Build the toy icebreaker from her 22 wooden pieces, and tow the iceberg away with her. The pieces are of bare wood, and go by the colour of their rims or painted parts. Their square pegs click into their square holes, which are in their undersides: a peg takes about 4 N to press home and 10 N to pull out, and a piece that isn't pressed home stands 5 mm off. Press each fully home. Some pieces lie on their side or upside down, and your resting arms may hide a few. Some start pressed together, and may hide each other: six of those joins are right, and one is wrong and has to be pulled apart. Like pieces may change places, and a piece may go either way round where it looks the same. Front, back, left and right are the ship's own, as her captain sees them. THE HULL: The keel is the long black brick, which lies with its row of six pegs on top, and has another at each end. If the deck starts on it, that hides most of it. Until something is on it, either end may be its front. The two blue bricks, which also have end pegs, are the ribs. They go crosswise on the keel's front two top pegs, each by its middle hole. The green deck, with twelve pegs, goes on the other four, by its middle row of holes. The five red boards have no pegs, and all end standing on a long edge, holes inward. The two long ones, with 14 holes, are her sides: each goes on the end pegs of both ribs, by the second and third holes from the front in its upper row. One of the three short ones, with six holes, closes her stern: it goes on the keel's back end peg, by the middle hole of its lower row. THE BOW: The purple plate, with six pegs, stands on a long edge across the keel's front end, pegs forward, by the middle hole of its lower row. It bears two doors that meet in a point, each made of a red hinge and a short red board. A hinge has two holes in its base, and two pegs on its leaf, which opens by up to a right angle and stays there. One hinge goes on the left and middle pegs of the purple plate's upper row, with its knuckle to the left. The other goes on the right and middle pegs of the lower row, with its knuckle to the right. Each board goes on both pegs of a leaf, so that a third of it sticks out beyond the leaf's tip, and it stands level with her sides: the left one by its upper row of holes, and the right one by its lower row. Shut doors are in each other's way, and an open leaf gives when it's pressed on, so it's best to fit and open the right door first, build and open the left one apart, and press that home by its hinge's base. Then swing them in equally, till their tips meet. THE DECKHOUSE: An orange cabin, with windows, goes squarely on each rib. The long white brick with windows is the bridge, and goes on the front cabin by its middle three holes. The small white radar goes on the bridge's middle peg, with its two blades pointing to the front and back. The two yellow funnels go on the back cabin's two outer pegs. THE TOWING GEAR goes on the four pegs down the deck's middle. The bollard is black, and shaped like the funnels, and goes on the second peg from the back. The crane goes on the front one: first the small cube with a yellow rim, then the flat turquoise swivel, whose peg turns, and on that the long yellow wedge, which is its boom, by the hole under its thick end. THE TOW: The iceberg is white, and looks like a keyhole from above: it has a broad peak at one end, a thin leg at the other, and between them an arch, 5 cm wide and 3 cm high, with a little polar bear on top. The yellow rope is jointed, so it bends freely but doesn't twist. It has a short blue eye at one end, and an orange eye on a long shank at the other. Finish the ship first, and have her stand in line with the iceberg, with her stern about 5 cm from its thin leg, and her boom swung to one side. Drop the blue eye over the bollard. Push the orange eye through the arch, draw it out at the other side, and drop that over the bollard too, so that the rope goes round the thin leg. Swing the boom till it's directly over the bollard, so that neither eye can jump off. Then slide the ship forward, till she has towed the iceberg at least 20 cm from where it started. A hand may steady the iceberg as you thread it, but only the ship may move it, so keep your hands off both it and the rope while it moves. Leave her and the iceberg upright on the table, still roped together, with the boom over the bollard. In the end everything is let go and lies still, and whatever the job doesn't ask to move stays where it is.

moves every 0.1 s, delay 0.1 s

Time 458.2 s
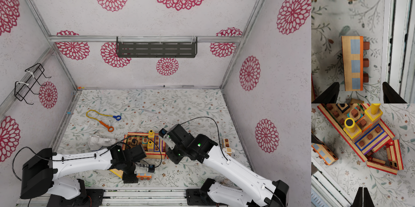C551 R516681324469590530568499573003 L476711305522597495498495400067

L511493506503499496500
L510493506503499496500
L509493505503499497500
L509493505503499497500
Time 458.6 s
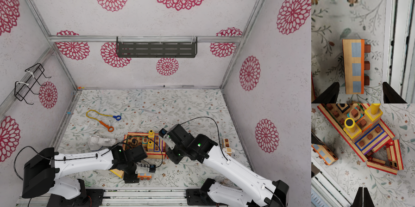C551 R516681324469590530568499573003 L476711306523597496499496400067

L508494504503500497500
L505496503
L502498501
hold
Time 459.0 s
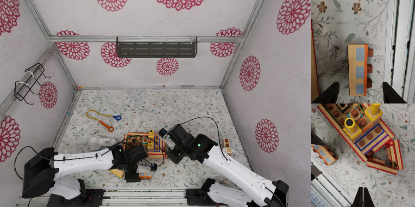C551 R516681324469590530568499573003 L478710307525597498499498400067

hold
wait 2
L503507500
L505514500
L506519500
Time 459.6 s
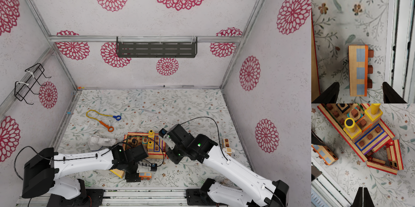C551 R516681324469590530568499573003 L480709307527596499498500400067

L503522499
L499523498
L497521498
L496520498
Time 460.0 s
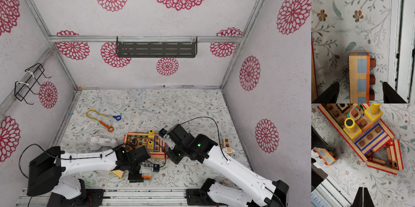C551 R516681324469590530568499573003 L482713308528596500498500400067

L496519497
L496519497498499502500
L495519497498499503500
L494517497498499503500
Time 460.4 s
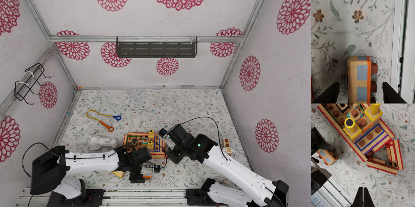C551 R516681324469590530568499573003 L483716308529596500498500400067

L493514497498500503500
L492512496498500503500
L492511496498500503500
L491512496498500503500
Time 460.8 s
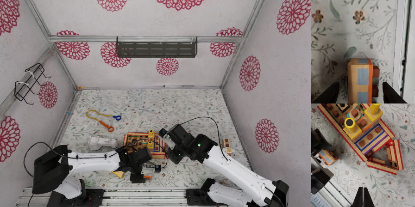C551 R516681324469590530568499573003 L484717308529596500499500400067

L491512496498500504500
L492510496498500503500
L496505498
L498502498
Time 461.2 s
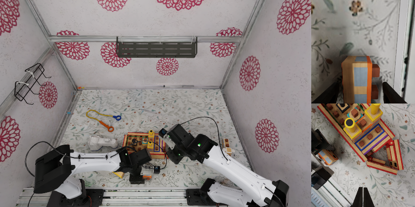C551 R516681324469590530568499573003 L482720307526596499499499400067

hold
hold
L500499499500500500460
L500499499500500500460
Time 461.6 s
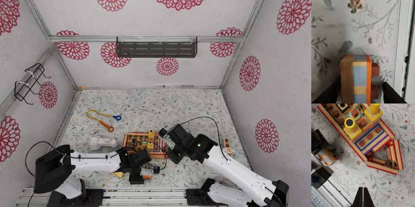C551 R516681324469590530568499573003 L482720307526597499499499400058

L500499499500500500460
L500499500500500500460
L500499500500500500460
L500499500500500500460
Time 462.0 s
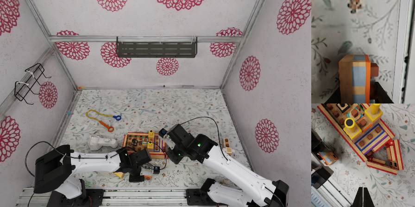C551 R516681324469590530568499573003 L482720307526597499499499400043

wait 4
L499485501
L498470502499499500490
L500470503
L498462508496493496490
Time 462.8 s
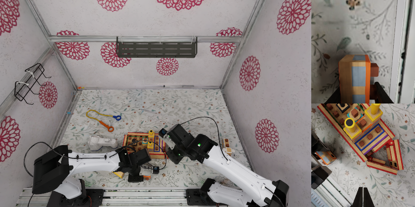C551 R516681324469590530568499573003 L481717307525597498499498400043

L491462512491488495490
L489470511491488496490
L489471510490487494490
L489472507488486493490
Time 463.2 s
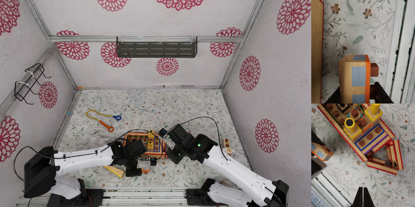C551 R516681324469590530568499573003 L478707310530595495510492401043

L486469510486483491490
L486465511485481490490
L488464509485481488490
L489463508485482488490
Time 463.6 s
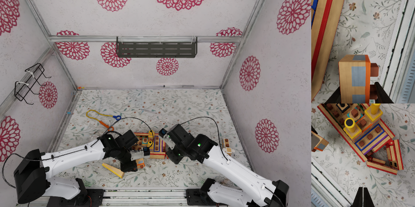C551 R516681324469590530568499573003 L473701314537592490526479406043

L497464512485482487490
L506463518485482486490
L512463524485482485490
L514464528485482485490
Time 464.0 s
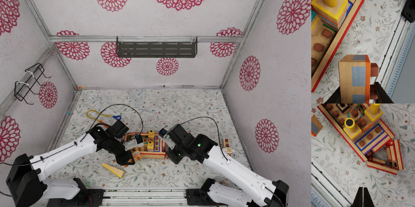C551 R516681324469590530568499573003 L471691319549586487542464417043

L516468532485483486490
L518471534486484487490
L516475529488488488490
R492495510502498504540 L517478532489489489490
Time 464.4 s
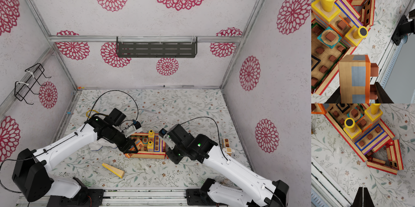C551 R516681324469590530568499573003 L475683331562577487552447433043

R483489519504496507540 L519479536490490488490
R475483528506494510540 L521479542491489488490
R477484523506494509540 L516483532494492490490
R475478526508493511540 L515483534495492490490
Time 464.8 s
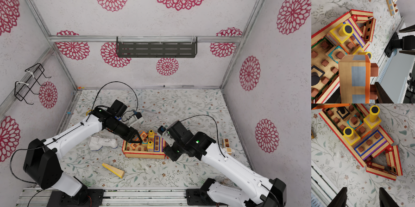C551 R512680329464588531567501574070 L480680341569572487555437445043

R474476528510491512521 L515483538494492489490
R471473535511491513506 L517482548493490487490
R476477527509492510500 L513486538495492489490
R477476528511491510500 L511486537495493489490
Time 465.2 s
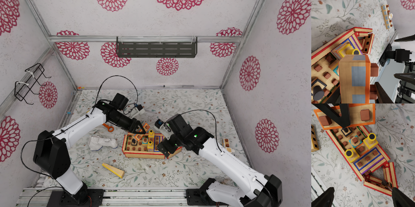C551 R508676336456583534563502577090 L483678351574567488555431454043

R477473529512491511500 L510485540494493488490
R476471535513490512500 L511484549494491487490
R475469539515490512500 L507488538496493490490
R476469539516490511500 L505490522498497492490
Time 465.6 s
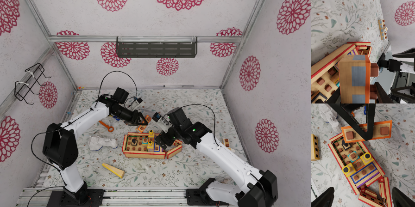C551 R502671346446575538558500582090 L485677363580560490554423466043

R478471535516490510500 L504488510500499494490
R482474527514491509500 L504488508502500494490
R482481522511493507500 L503490508502500495490
R482487518509494506500 L503491508503501496490
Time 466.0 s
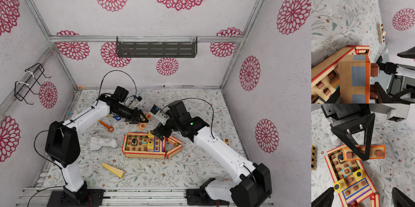C551 R498667354439567542552495585090 L486676364581558490552421468043

R481491517507495505500 L502492507503500496490
R483492515506496504500 L500496506502500498490
R485492513506497504500 L499500503
R486491512506497504500
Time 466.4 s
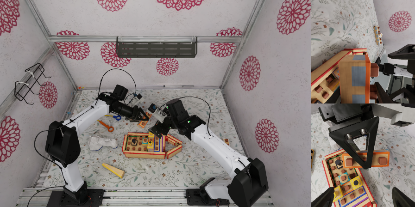C551 R495668357437565542551494586090 L486674366583555491550420466043

R487490512506497504500
R487493512505497503500
R488493510504498503500
R489492508504498503500
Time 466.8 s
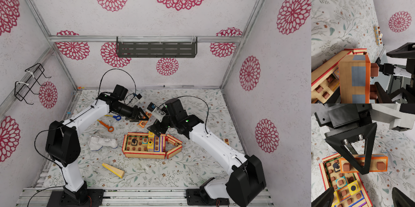C551 R494668359436564543550492586090 L486674366583555491550420466043

R491489506504498503500
R491490505504498502500
R492490505503498502500
R492491505503498502500
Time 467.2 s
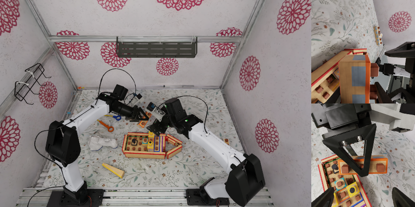C551 R493668360436563543550492586090 L486674366583555491550420466043

R493492504503498502500
R495496501
R497498499
hold
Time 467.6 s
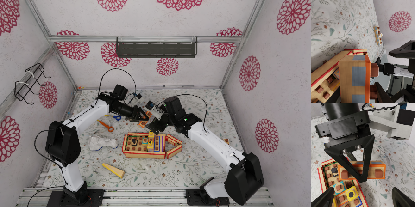C551 R491666361434561544549490587090 L486674366583555491550420466043

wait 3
R496504503
R493507505
R491508507499500501500
R492507506
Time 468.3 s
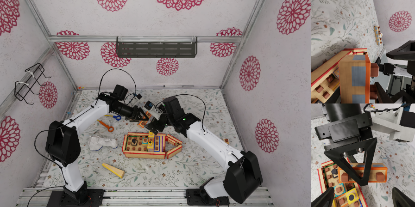C551 R490667362433561543548490587090 L486674366583555491550420466043

R493504506
R493503505
R494503505
R494504505
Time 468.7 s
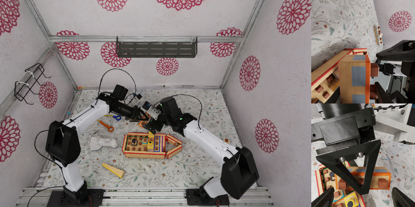C551 R487670363433561542547490588090 L486674366583555491550420466043

R496503505
R498501504
R500500503
R501499502
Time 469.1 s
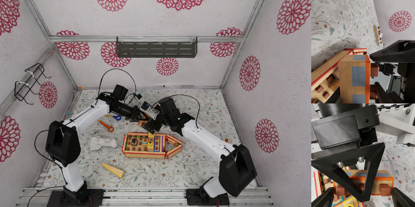C551 R486670364432560542546490588090 L486674366583555491550420466043

hold
hold
hold
hold
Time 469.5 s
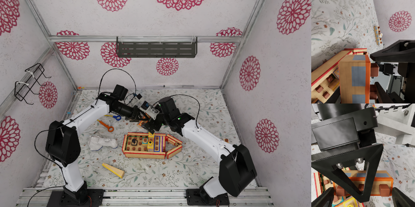C551 R486670364432560542547491588090 L486674366583555491550420466043

R501500501500501500460
R501500501500500500460
R500500501501500500460
R501500501501500499460
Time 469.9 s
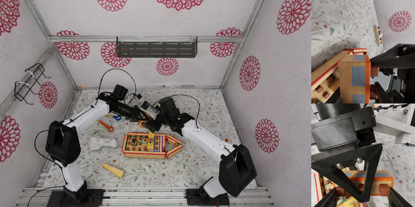C551 R486670364432560543548492587077 L486674366583555491550420466043

R501500501501500499460
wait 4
L500500500500500500516
L500500500500500500516
L500500500500500500514
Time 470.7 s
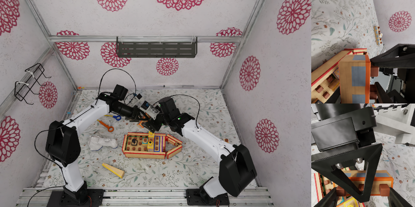C551 R486670364433560543548491587077 L486674366583555491550420466057

hold
hold
hold
hold
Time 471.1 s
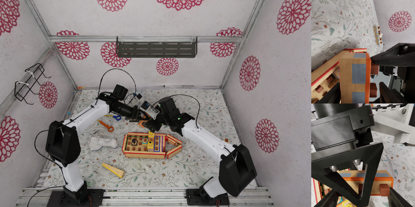C551 R486670365433560544548490587077 L486674366583555491550420466057

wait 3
L491494501
L482488502
L473483503
L469480502
L468486485503504502500
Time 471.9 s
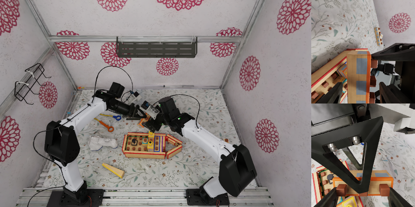C551 R486670365433560544548490587077 L479670369582557494552422465057

L469492470507508504500
L473496462509509504500
R509499493499498496490 L471497457512510506500
R519497486498497491490 L469499458514510507500
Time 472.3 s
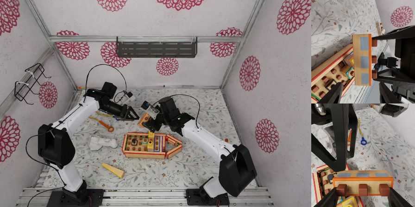C551 R486670364433561543548490587077 L472668361580560493551426456057

R524495483498496488490 L469503461513510507500
R529491476499494486490 L469507461513511508493
R533490472499494485490 L469509460512512508493
R536492471498494485490 L470511460511512508500
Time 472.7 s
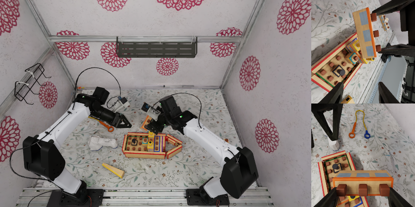C551 R491668358438569537540487591077 L463669351575566494551437441050

R538494468497493484490 L470512458511512508500
R539496466496493483490 L471513457511513508500
R539497464496493483490 L472514456511513508500
R540497461496492484490 L474515459510513508500
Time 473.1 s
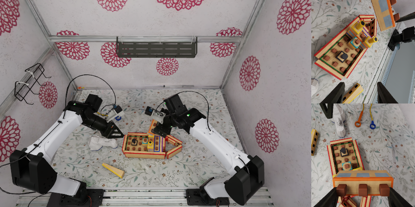C551 R498665351444576532532485594077 L456671341570571494547447430050

R542497460495492484490 L476518461509514508500
R542497459495492484490 L478520463508514508500
R535504464493490482490 L479525462509517509500
R528512469490488480490 L480528462510520510500
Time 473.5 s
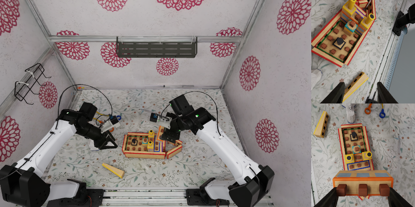C551 R507662341451584525522484596077 L450675331564576493540459418050

R518523481488488480490 L480531463511522510500
R511531491487490480490 L480532464510523511500
R500537502488493484490 L484531472509522510500
R492536509491496488490 L489528480508520509500
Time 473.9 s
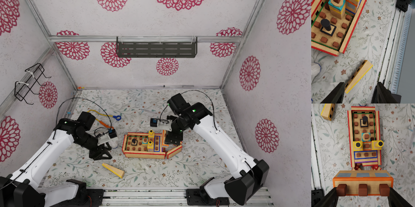C551 R510668338465593510509493599077 L444684321554584490525473407050

R487533514494498492490 L493526486507518508500
R485534516497499494490 L495526490508517507500
R483535517498499495490 L496525492508517506500
R483537516498500495490 L496524493508516506500
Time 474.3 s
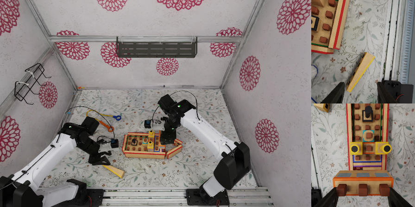C551 R505679343470595503505498600077 L443692318546588487509481402050

R487540511498501496490 L495526494509518507500
R492540505498502496490 L495528493509518507500
R498532500499502497490 L495524494507515506500
R501522498499502497490 L494523494507515506500
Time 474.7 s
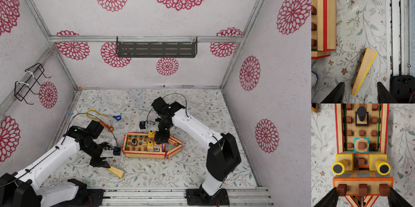C551 R500689347471596502504499600077 L442698316538592488493490401050

R503514498499502497490 L495522495507515506500
R504511497498502497490 L494523493506515506500
R504510496498502497490 L495518494504511505500
R504510496498501497490 L495515494503509505500
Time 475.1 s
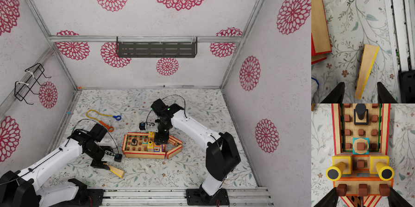C551 R500689347472596503505498600077 L442703316532594490480496402050

R504510496498501497490 L495514494502508504500
R504509496498501497490 L495515492502508504500
R504507496498501497490 L494516491501508504500
R504504497498501498490 L494516491501509505500
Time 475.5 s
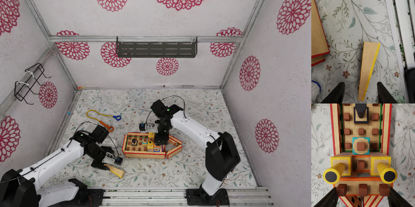C551 R500691347473596503505498600077 L441706316529595491473499404050

R503502498 L495514492501508504500
R502501498 L495512492500506503500
R502501499 L495509492500503502500
L495507492
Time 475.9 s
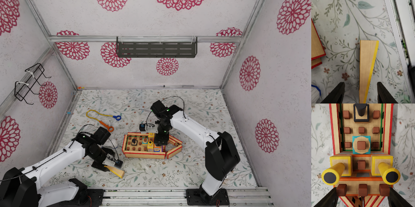C551 R500692347473596503506499600077 L441708316526596492466501406050

L496506492
L496505492
L496505492
L497504493
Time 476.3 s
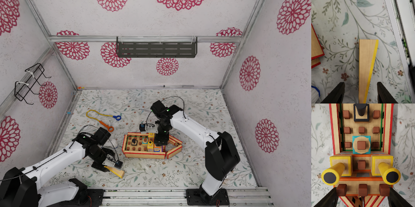C551 R500692347473596503506499600077 L440709315526596491466501406050

L498502495
L499501497
L499500498
hold
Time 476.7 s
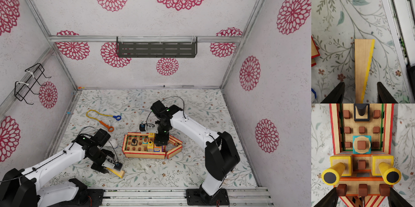C551 R500692346474596502506499600077 L440710314525596491465500406050

hold
R499502499
R497503498
R497503499
R497501500
R496500501
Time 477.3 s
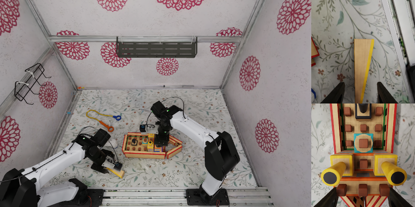C551 R501693346475597501506500600077 L440710314525596491465500406050

R496499501
R496499502
R496499502
R496500502
R497501501
R498502501
R499503501
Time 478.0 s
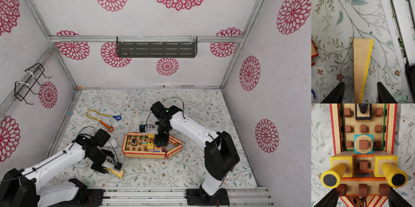C551 R500694346474597501506500600077 L440710314525596490465500406050

R498502501
R498502501
R499502501
R499502501
R499502501
R498502501
R499502500
R499502500
R499502500
R499501501
R499501501
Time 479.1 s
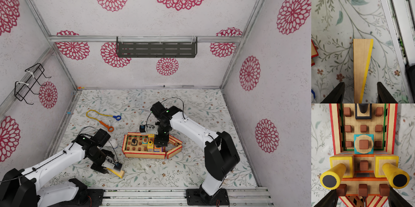C551 R500694346474597502506500600077 L440710314525596490465500406050

R499501501
R498501501
R497502502
R495502503
R495501503
R496502503
R496501503
R496501503
R496501503
R496501503
R495501503
R496502503
R496501503
R496501503
R496502503
R496501503
R496502503
R494500504
R493498505
R493499505
R494499504
R497499503
R497496502
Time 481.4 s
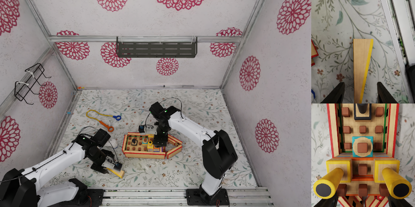C551 R499695346475597501506501600077 L440710314525596490465500406050

R497496502
R497496502
R497496502
R497496502
R497496503
R497496502
R497496502
R497496502
R497496502
R497496502
R497496502
R497496502
R497497502
R498497502
R498497502
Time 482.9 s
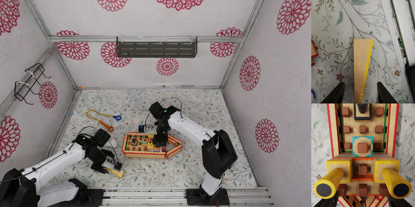C551 R499695346476597501506501600077 L440710314525596490465500406050

R506509497498500498490
R514521492495501494490
R521531488492501490490
R528542482489501485490
R536553476485502480490
R539556475484502478490
R538554474484501479490
R537551474484502480490
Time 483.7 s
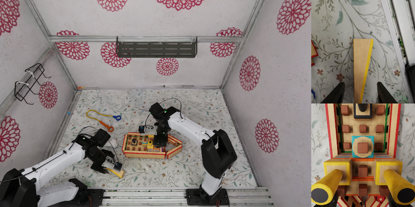C551 R499696346476597501506501600077 L440710314525596490465500406050

R528538481488501485490
R518525488493501491490
R510512494497501497490
R502499500501500502490
R503499500
R503500500
R503500500
R503500500
R503500500
R503500500
R503500500
R502500500
hold
